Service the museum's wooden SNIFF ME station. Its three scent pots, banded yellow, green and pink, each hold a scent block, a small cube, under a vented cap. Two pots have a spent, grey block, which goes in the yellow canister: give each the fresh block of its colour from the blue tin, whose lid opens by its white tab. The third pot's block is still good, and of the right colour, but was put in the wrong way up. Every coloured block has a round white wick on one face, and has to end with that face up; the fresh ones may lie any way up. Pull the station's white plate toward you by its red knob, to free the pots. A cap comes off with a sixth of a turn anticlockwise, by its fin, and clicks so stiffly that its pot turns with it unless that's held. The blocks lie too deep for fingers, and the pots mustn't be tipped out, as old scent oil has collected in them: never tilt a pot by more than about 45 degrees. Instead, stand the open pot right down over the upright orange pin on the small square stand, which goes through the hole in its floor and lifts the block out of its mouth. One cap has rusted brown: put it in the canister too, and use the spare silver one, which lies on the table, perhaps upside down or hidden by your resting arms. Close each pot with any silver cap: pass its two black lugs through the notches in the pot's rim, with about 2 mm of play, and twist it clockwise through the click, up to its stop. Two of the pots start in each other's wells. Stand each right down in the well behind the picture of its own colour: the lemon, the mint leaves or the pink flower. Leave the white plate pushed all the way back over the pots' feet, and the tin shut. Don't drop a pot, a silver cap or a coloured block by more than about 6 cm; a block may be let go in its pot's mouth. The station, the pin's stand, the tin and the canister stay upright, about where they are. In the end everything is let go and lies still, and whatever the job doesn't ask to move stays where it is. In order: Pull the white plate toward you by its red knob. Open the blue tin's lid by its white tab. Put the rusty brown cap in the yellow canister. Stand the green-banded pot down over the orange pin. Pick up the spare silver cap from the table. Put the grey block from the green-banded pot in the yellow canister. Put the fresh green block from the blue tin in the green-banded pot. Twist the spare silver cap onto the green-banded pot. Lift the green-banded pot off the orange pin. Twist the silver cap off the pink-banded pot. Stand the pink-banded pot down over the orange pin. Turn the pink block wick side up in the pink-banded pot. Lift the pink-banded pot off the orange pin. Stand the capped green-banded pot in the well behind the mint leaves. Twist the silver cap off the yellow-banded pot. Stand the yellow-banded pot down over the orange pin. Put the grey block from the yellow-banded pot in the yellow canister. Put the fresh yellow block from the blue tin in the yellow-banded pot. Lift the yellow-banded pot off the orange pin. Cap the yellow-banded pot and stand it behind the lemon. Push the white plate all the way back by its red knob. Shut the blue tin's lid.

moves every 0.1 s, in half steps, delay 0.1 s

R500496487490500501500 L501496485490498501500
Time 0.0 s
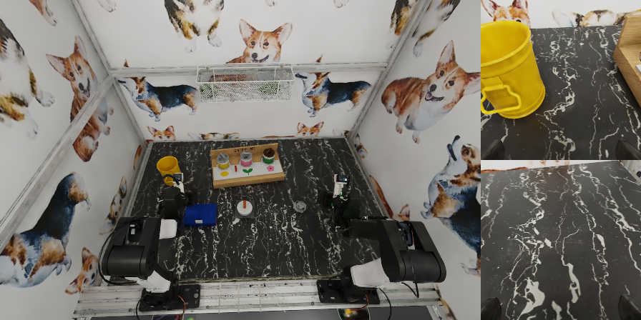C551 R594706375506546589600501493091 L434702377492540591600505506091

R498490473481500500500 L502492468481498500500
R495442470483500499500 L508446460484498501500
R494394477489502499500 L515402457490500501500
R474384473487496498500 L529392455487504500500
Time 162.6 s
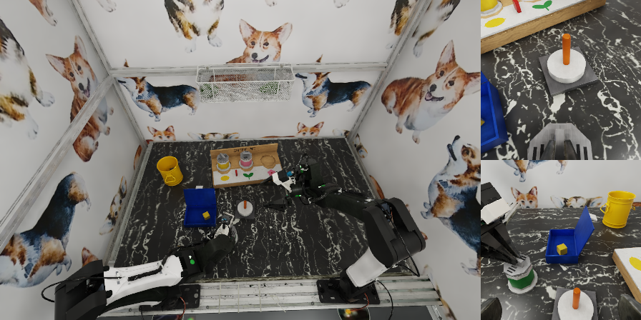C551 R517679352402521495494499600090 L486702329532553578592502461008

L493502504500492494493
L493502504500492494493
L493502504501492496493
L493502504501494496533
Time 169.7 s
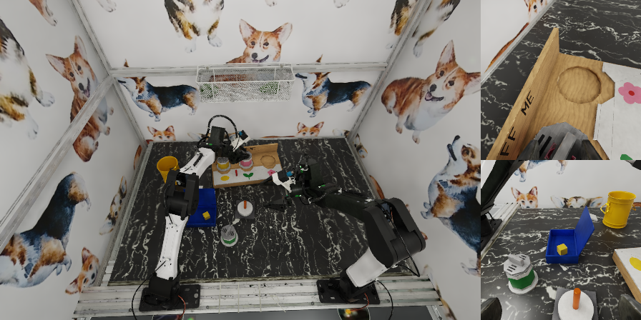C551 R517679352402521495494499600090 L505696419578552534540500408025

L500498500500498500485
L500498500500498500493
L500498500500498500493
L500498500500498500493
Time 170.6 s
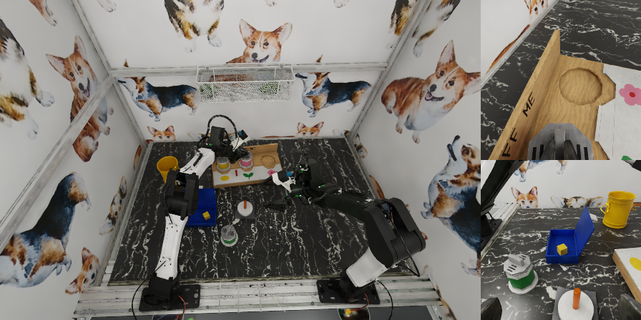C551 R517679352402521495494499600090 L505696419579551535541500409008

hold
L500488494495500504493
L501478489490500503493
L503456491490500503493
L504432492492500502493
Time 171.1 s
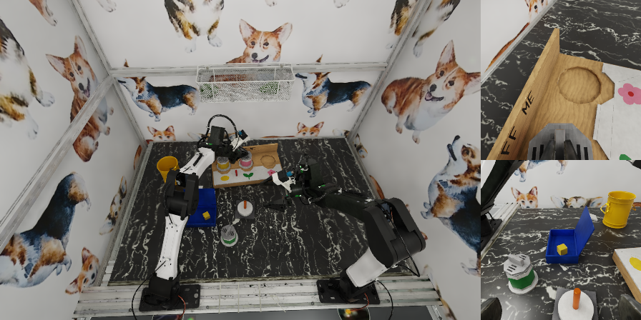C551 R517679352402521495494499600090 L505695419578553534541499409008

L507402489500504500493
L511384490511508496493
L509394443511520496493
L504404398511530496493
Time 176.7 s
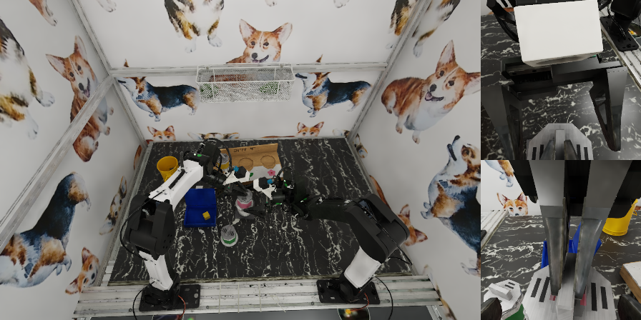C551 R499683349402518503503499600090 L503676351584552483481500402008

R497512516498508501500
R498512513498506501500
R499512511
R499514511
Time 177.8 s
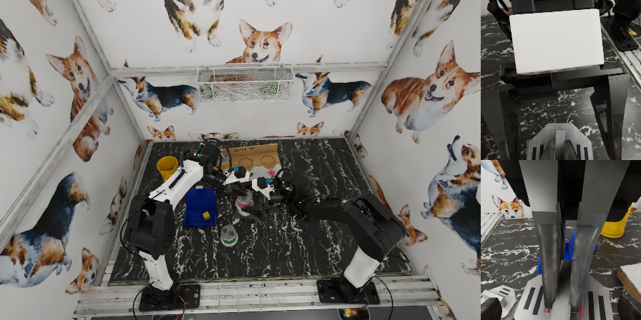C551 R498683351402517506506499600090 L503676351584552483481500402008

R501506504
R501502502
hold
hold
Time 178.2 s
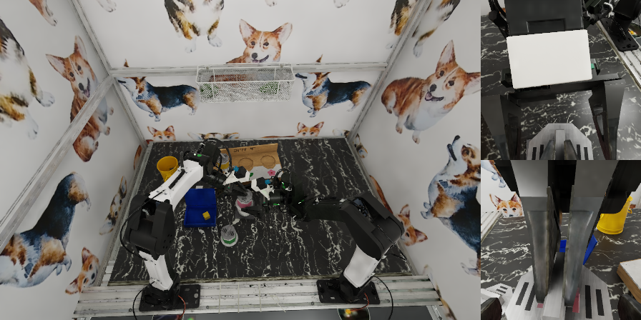C551 R498684351402517506506500600090 L503676351584552483480500402008

hold
hold
R501500502500500500460
R501500502500500500460
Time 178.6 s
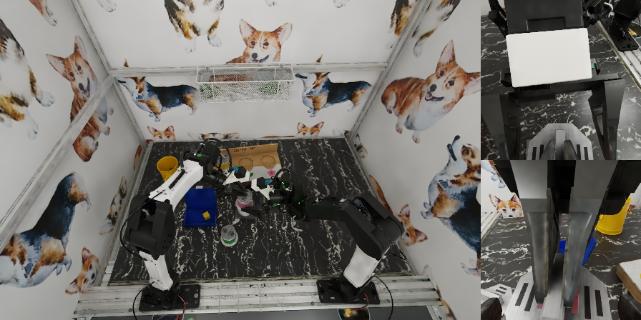C551 R498684351402517506506499600082 L503676351584552483480500402008

R501500502500500500470
R500500500500500500489
R501500502500500500489
R500500500500500500490
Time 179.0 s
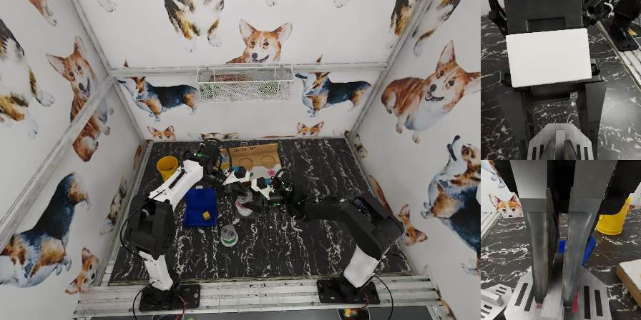C551 R498684351402517507507499600054 L503676351584552483480500402008

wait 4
L501500516503476501493
L501498535507452502493
L497496537507434502493
L495494544507422502493
R503502503 L493496544504414501493
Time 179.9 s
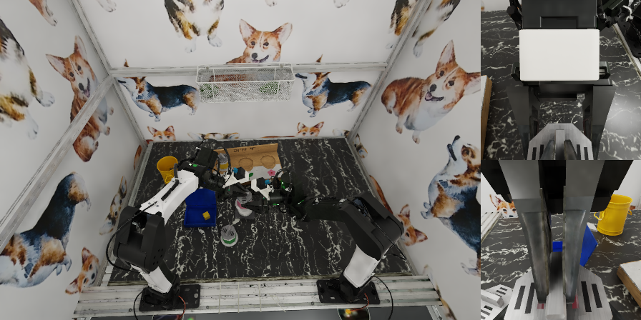C551 R498684351402516506506499600054 L502675350585552502502501400008

R503504503 L489498544502410499493
R503504503 L486500542501408497493
R504504505 L484500541501408497493
R502504506 L481502540503408497493
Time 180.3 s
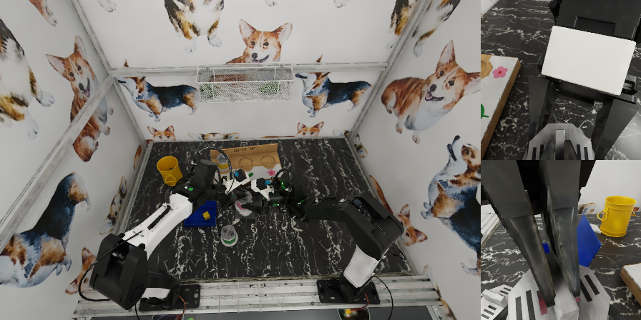C551 R498684350401516504504499600054 L502676350579553532537501407008

R502502506 L479502538505408496493
R502504508 L487502530505422496493
R503502510501506497490 L495502518505436496493
R502500512 L494500519505454496493
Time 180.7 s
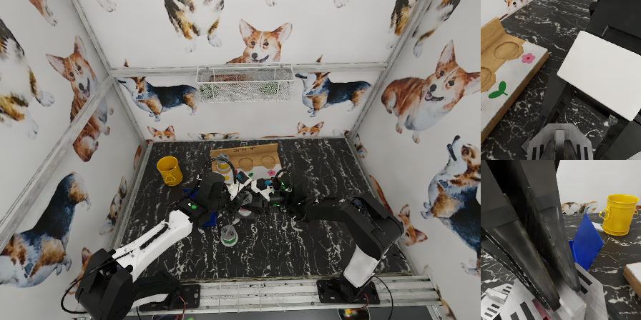C551 R498685349401517503504501600054 L502676350564554554564502423008

R500496513504504499490 L494498519507468496493
R501492515506504500490 L494494519506478494493
R500490513506504500490 L494496519509484495493
R498488513507504502490 L493496517509486495493
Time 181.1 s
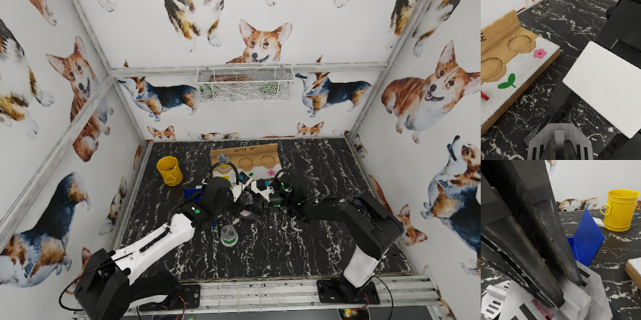C551 R498686349402518503504503600054 L502676350559555559570502428008

R497488511507504502490 L495496516509488495493
R497486511507502502490 L494498515508488498493
R499484509508502504490 L492502515508488498493
R498484507508500504490 L490502516508488498493
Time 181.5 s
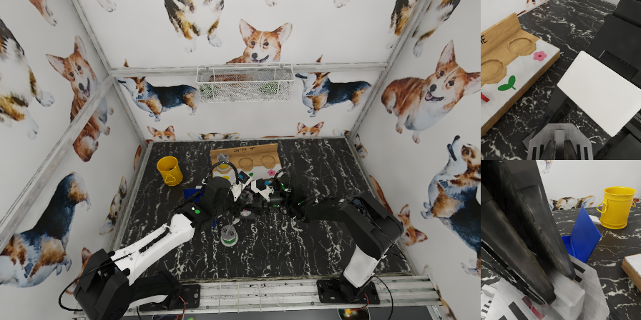C551 R498686350402519506506503600054 L503675350560554559570501428008

R498484507508500504490 L490502516508486499493
R497482505508500504490 L490504516508486499493
R497482505508500504490 L491504518508486499493
R497482505508500504490 L487504519506486500493
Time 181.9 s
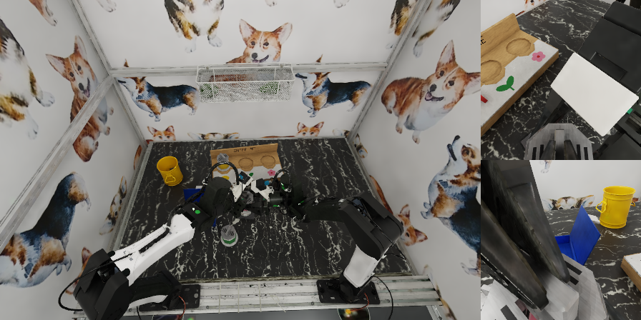C551 R498686350402519506507503600054 L503675350561553559569501428008

R498482507508500504490 L487504519506486500493
R499482504508498504490 L487504519506486500493
R497482505508498504490 L487504519506486500493
R497482505508498504490 L487504519506486500493
R497482503508498504490 L487504519506486500493
R497482505508498504490 L487504519506488500493
R497482505508498504490 L489504516506488500493
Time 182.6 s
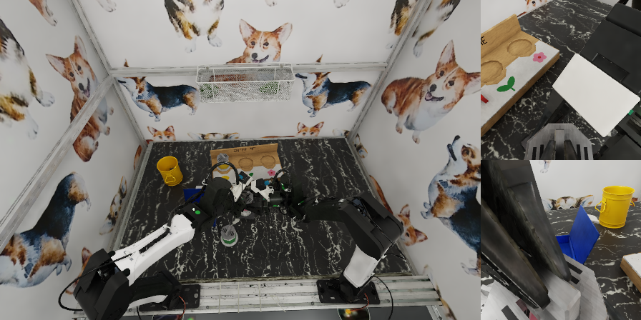C551 R498686350402519506507503600054 L503675350560553560570501429008

R497482505508498504490 L494502513504492501493
R497482503508498504490 L495500510504494501493
R497482503508498504490 L496500508
R497482503508498504490 L496502506
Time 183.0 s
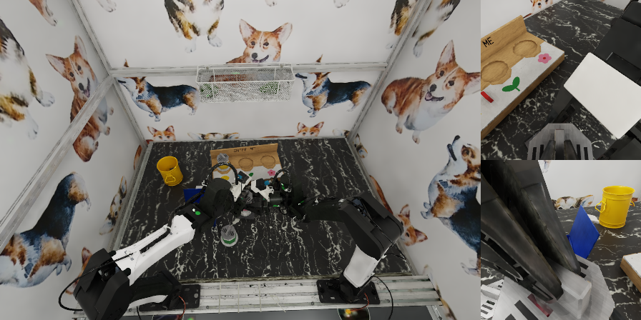C551 R498686350402519506507503600054 L502675352559551563572502431008

R497482505508498504490 L496502506
R497482505508498504490 L496504506
R497482503508498504490 L496504506
R497482503508498504490 L496504506
R497482503508498504490 L495504504
R497482503508498504490 L494492500497496505493
R497482503508498504490 L491478497494498506493
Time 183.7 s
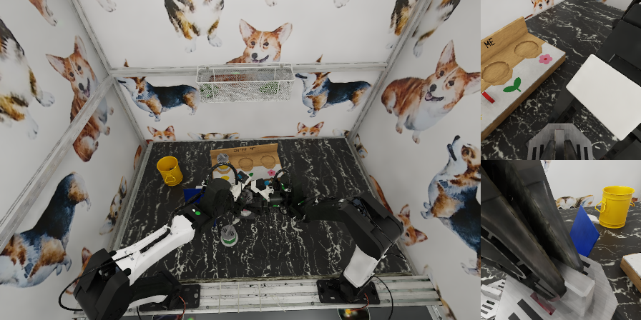C551 R498686350402519506507503600054 L502675352558551563573502431008

R497482503508498504490 L497452490494502506493
R497482503506498504490 L507426489499508503493
R496484501506498504490 L476426478503516501493
R498486501 L443440466504520501493
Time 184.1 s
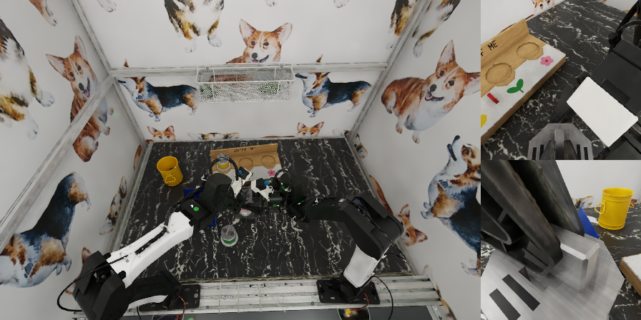C551 R498686351402519506507501600054 L502667351559552562571502430008

R497488499 L410478477502528506493
R497490499 L403504494498536507493
R497490499 L412546514489550510493
R500490500 L423568521480562509493
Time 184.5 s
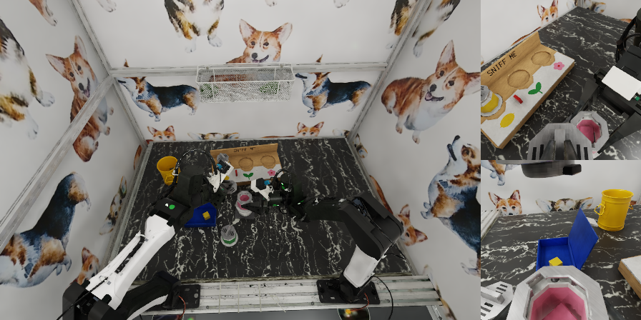C551 R498685351402518507507501600054 L486662353562550561568505427008

R501486510502486499490 L426564539483570506493
R502484520503474495490 L424544550490572503493
R500486534503474495490 L430528550498572501493
R502502533501478496490 L436524542499570498493
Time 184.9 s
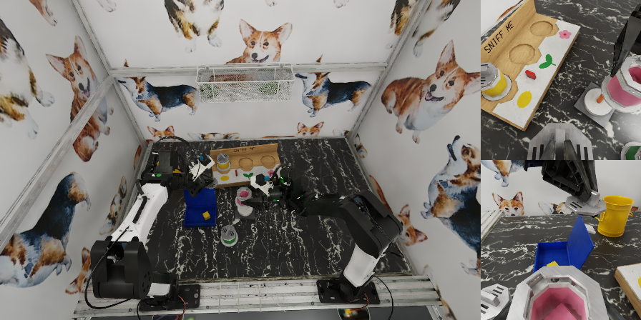C551 R498680356402517501501496600054 L466674369569561539548501412008

R502532508496484493490 L454518528499556496493
R502546493492488494490 L465514522498542492493
R501548483490492495490 L490504495494528489493
R501544485491494497490 L505496482494520487493
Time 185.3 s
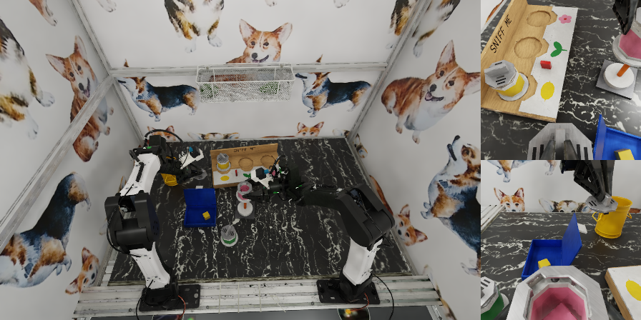C551 R498683360402519498497496600054 L457678378573562527531505405008

R501534485492494496490 L512494473490512489493
R503526484493496498490 L513492477490508489493
R503520484495496497490 L511492484490506489493
R503518484495496497490 L510494486490504489493
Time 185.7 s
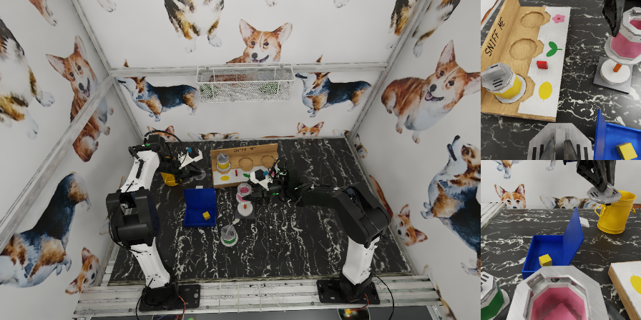C551 R498686360402520497496497600054 L457678377575562523526506403008

R503518484493496498490 L510494486490504489493
R503518484493496498490 L510494486490504489493
R503518484493496498490 L510494486490504489493
R503518484493496498490 L511494488490504489493
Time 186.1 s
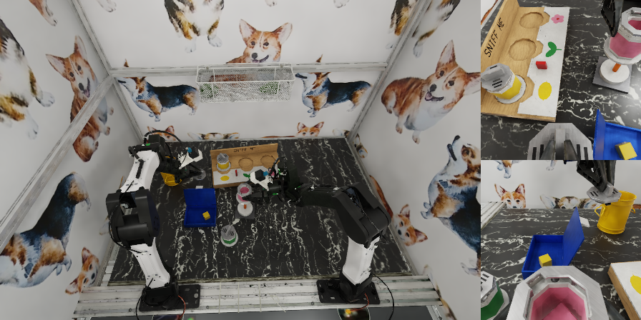C551 R498686360402520497496496600054 L457677377575562523525506403008

R503518484493496498490 L511494488490502489493
R503518484493496498490 L509496489490502489493
R503518484493496498490 L511496488490502489493
R502514487493496498490 L511496488490502489493
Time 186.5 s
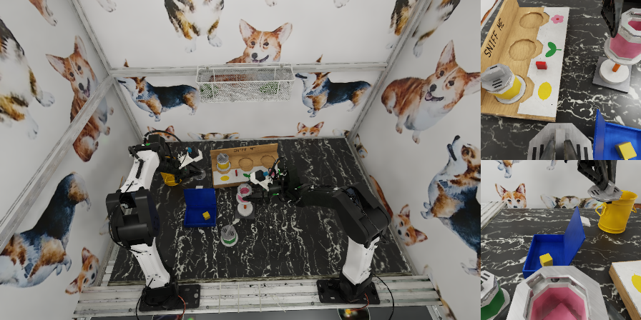C551 R498687359402520496496497600054 L457677377575562523525506403008

R499510492 L511496488490502489493
R501506496 L509496489490502489493
R499504496 L511496488490502489493
R499504496 L509498489490502489493
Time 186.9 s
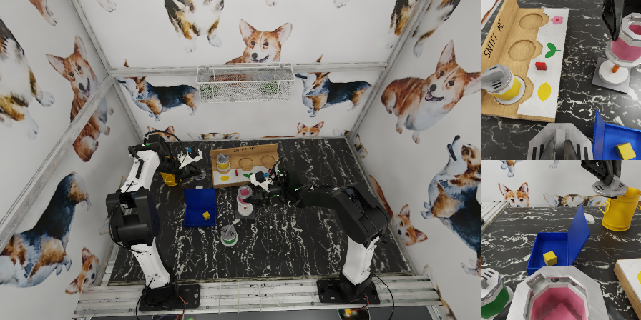C551 R499688358402520495494499600054 L457677377575562523525506403008

R499504498 L507498489491502490493
R499504498 L507498489491502490493
R499504498 L505500490491502492493
R499504498 L506500492491502492493
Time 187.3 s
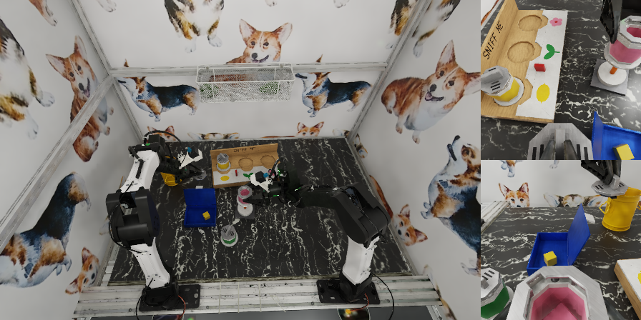C551 R499688358402520495494499600054 L457677377576561522525505403008

R499504498 L506500492491502492493
L506500492491502492493
L506500492491502492493
L506500492493502492493
L504500494494502494493
L503498495496500495493
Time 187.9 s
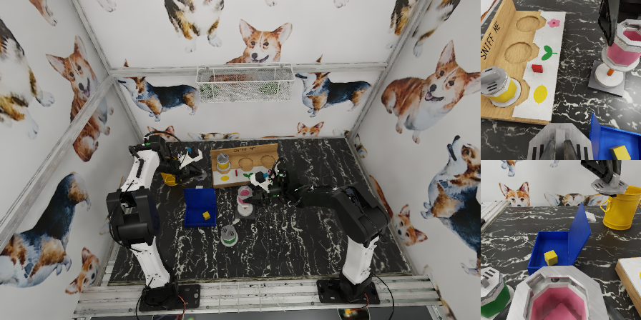C551 R499689358402521494494500600054 L458677376577560521524502403008

L501498497
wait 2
R500504500503500501490
R500510500504500501490
R498516501
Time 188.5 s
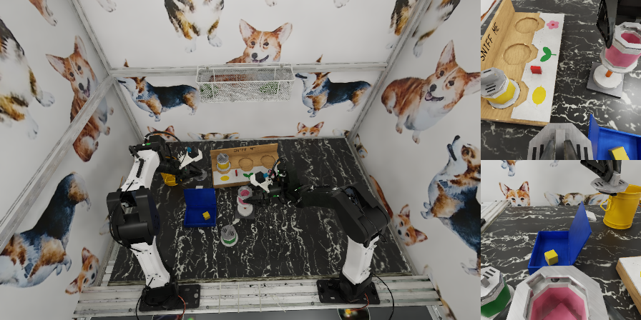C551 R499689358402521494494500600054 L458677376578560520524502403008

R498520501507500502490
R500526500507500502490
R500528500508500504490
R500532500508500504490
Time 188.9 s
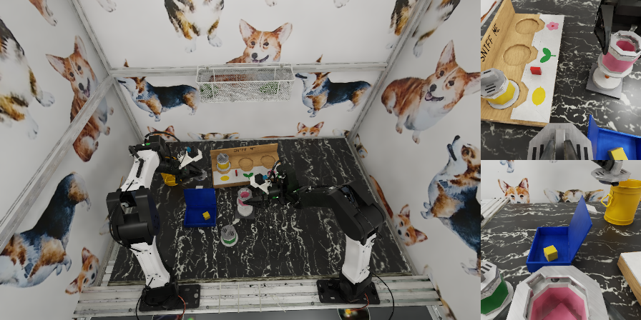C551 R498694358402521494494500600054 L458677376578559520524501403008

R500536500508500504490
R502538499507500502490
R502540499507500502490
R502540499504500501490
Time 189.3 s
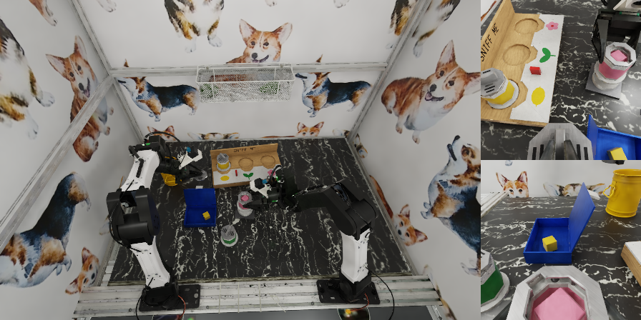C551 R499701358403521494494500600054 L458677376578559520524501403008

R504542499
R504528499
R504512499
R504506499
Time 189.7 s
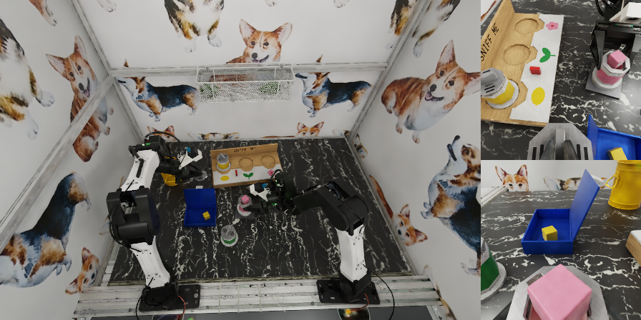C551 R499705358402521494493500600054 L458677376578559520524501403008

R504506499
R502506499
R502506499
R502506499
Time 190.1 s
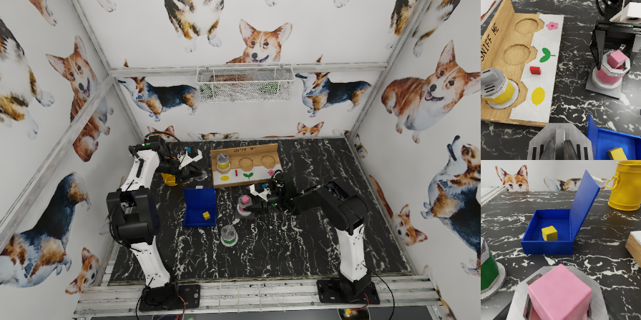C551 R499705358402521494493499600054 L458677376578559520524501403008

R504506499
R504506499
R502506499
R503506501
R503506501
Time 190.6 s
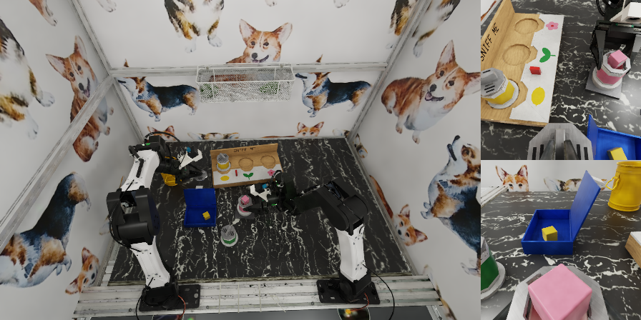C551 R499705357402521494493498600054 L458677376578559520524501403008

R503506501
R503506501
R503506501
R503506501
R502506499
R503504501
R503506501
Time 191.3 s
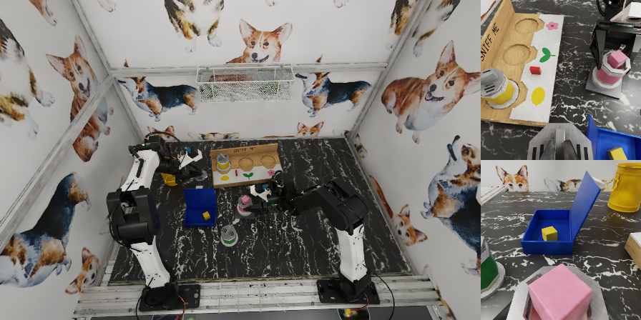C551 R499705357402520494493497600054 L458677376578559520524501403008

R503506501
R503506501
R503506501
R503506501
R503506501
R503506501
R503506501
R502504499
R502506499
R502506499
R503504501495502497528
R503506501495500497528
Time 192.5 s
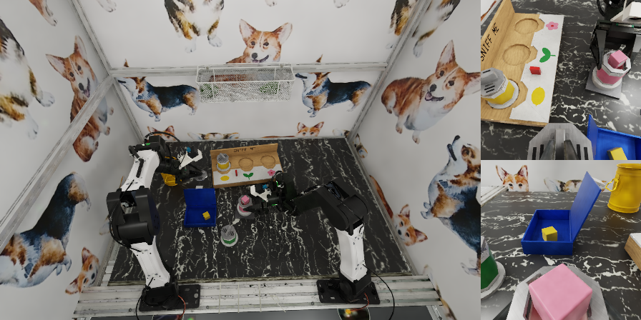C551 R499705357402520494493497600058 L458677376578559520524501403008

R501504502495500497519
hold
R499496503
R499494503
